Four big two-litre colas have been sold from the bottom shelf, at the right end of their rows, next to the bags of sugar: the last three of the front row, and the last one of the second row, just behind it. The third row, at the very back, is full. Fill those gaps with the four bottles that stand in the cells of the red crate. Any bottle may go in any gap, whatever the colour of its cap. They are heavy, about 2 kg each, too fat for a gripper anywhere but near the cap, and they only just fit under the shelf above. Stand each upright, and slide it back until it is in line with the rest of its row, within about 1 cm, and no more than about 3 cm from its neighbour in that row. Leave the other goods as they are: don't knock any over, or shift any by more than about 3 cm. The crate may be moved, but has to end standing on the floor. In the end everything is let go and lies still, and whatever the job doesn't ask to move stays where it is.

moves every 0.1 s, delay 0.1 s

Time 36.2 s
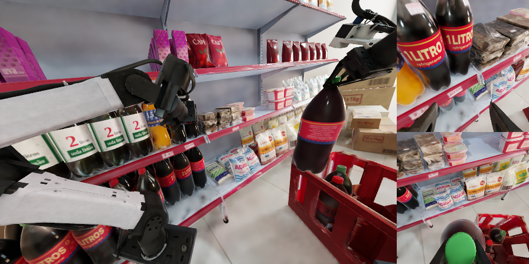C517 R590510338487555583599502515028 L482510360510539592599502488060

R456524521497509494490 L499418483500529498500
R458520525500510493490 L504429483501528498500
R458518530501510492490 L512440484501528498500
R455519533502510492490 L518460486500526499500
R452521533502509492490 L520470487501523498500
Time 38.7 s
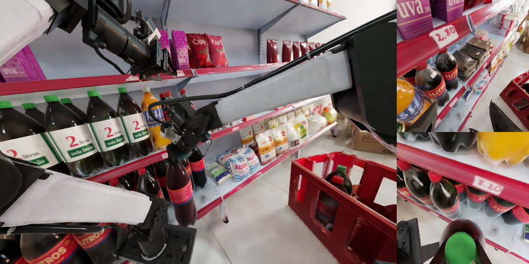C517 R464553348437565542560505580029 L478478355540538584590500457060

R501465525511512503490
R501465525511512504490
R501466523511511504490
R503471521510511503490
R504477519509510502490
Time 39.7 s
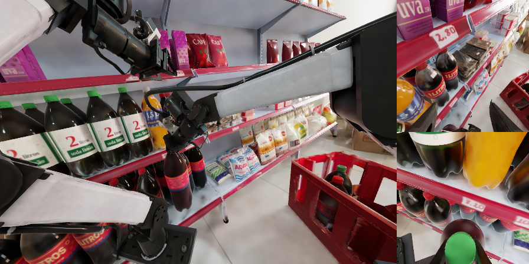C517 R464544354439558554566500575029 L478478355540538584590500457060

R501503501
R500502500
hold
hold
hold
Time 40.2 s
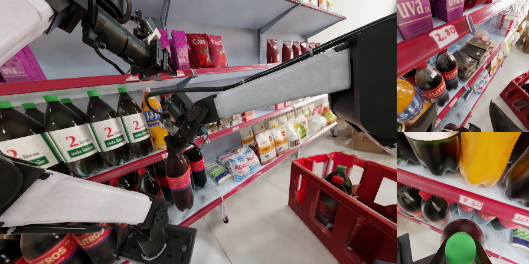C517 R464545354440559554567500574029 L478478355540538584590500457060

R500498500
R500498500
R500500501
R499502501
R498507502
R497513502
R494520504
R493527505
R492534506
R491539507499500497490
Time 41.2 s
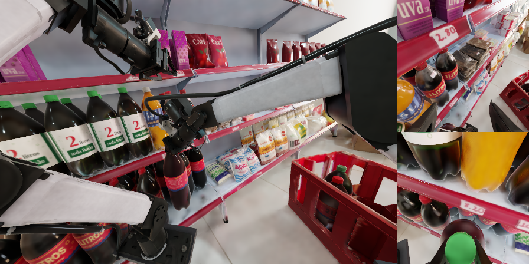C517 R461548356438556555567500574029 L478478355540538584590500457060

R488536508499500497490
R486528510
R485513511
R484499511
R486489510503500503490
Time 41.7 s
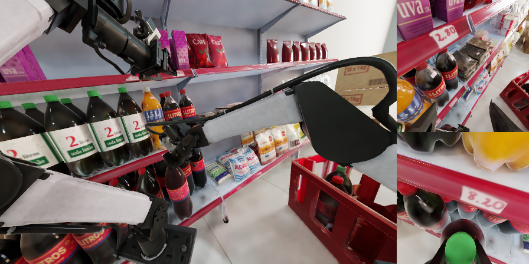C517 R456565359442562553567499574029 L478478355540538584590500457060

R487485509503500504490
R492485507503500503490
R495489504
R499494502
hold
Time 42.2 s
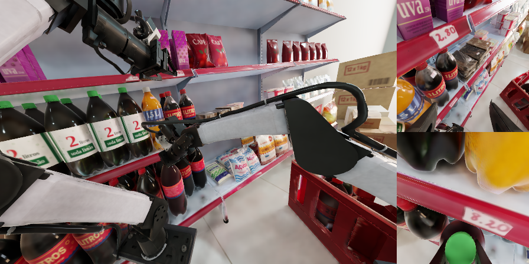C517 R452561362439557555567500574029 L478478355540538584590500457060

hold
hold
hold
R500496501
R500494501
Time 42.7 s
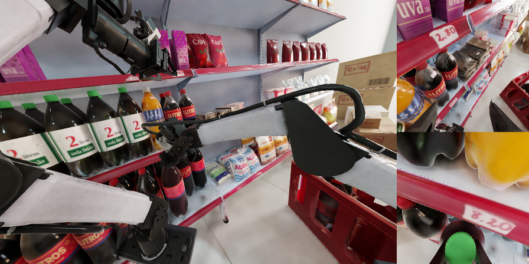C517 R453563361440559554567500574029 L478478355540538584590500457060

R500494501
R500495501
R500495501
R499504501
R498513502499500499490
R499522501
R500531501497500496490
R501531500497500495490
R502528499497500495490
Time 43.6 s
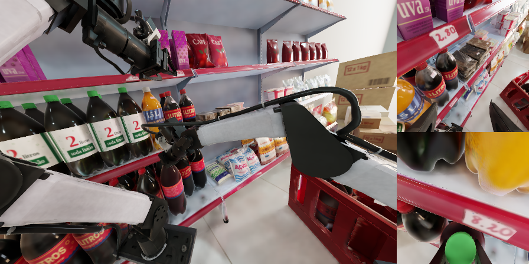C517 R451564362440558555567499574029 L478478355540538584590500457060

R503522499497500496490
R502514499498500497490
R502512499
R502511499
R502511499
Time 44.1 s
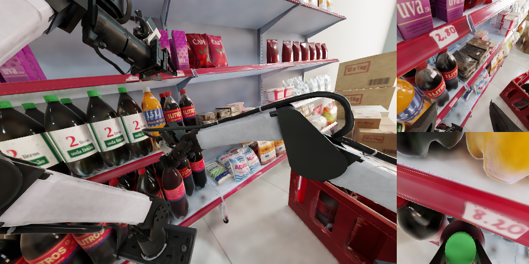C517 R452567362441560554567499574029 L478478355540538584590500457060

R502511499
R505524496496500495490
R508537494494499491490
R512548491492499488490
R516560489490499485490
R514559489491499486490
R514559490491499487490
R513559490491499487490
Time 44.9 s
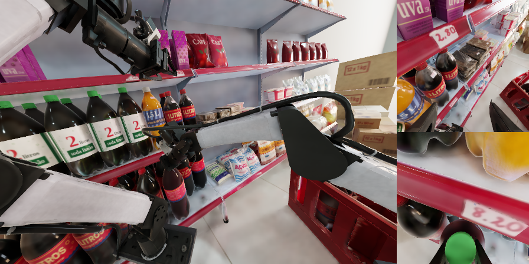C517 R452567362442561554567499574029 L478478355540538584590500457060

R513559490491499487490
R513559490491499487490
R513559490491499487490
R513557490491499487490
R513556490492499488490
R512555491492499488490
R512555491492499489490
R511553491492499489490
R511553491492499489490
R510550492493499490490
R510549493493500490490
R505531497497500495517
R500512501500500500517
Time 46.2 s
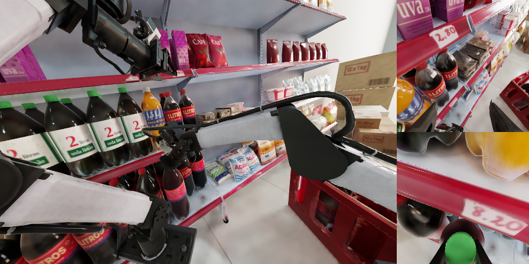C517 R453567362442561554567499574030 L478478355540538584590500457060

R500514500499500499514
R497503501
R502498497
R507496492
R520487481
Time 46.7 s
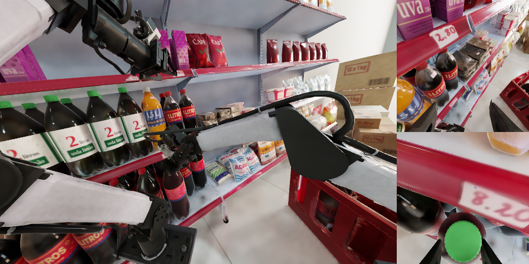C517 R455572361445564553567497574044 L478478355540538584590500457060

R528474472501499503500
R542467472502502505500
R552463476502505506500
R567474488502510506500
R578487501501515505500
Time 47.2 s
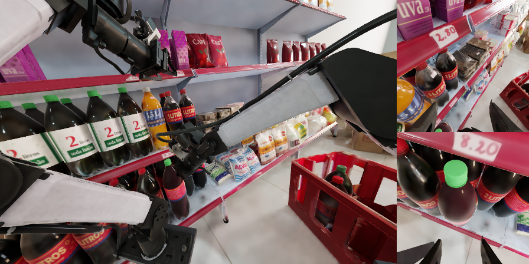C517 R474568348445564553568497573044 L478478355540538584590500457060

R587499511501519504500
R591503516500521503500
R590501514501520504500
R588498512502520505500
R587498512502519505500
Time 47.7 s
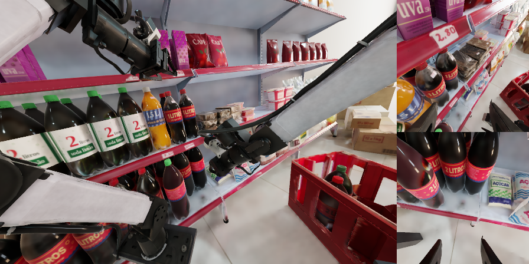C517 R512571350459565564583496556044 L478478355540538584590500457060

R587501511502519504500
R587503510501519504500
R586504509501518503500
R585503508502517504500
R583504507502515503500
